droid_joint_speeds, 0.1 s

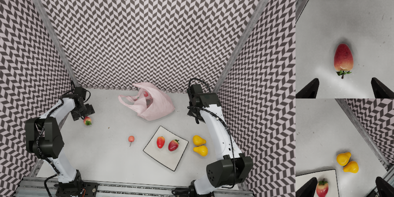R joints 10 90 98 -84 30 41, 316 -336 262, 29 -46 -84, -61 -77 21, 92. L joints 6 104 80 -50 -10 -27, 396 373 102, 27 19 -95, 55 -83 -1, 81. Camera -116 -48 881, 66 2 -75, 5 -100 2

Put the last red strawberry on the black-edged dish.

[0.00, 0.00, 0.00, 0.00, 0.00, 0.00, 0.00, 0.02, 0.24, -0.29, 0.51, 0.00, 0.02, 0.12]
